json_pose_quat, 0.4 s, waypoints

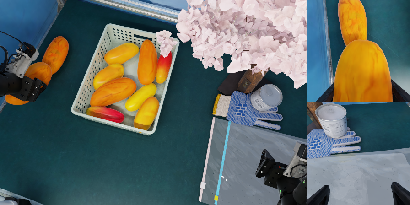R 371 -309 59, 81 1 -59, 1 -100 -1, 92. L 358 463 94, 49 8 -87, -11 -98 -15, 74. Camera 161 6 762, 35 11 -93, 31 -95 0
{"right": {"position": [0.371, -0.309, 0.059], "rotation": [0.005, -0.890, 0.000, -0.455], "gripper": 0.092}, "left": {"position": [0.358, 0.463, 0.094], "rotation": [0.059, -0.964, 0.070, -0.250], "gripper": 0.074}}

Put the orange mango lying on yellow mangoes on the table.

{"left": {"position": [0.338, 0.501, 0.066], "rotation": [0.084, -0.959, 0.047, -0.268], "gripper": 0.034}}
